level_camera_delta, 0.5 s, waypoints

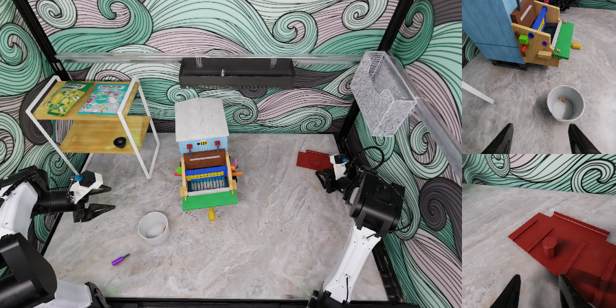R 365 859 630, -46 35 81, 89 13 45, 40. L -358 666 396, 76 53 39, 40 10 -91, 58. Camera 885, 0 76 65, 100 0 0

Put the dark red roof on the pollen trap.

R514488504517496493501 L500500500500500500501
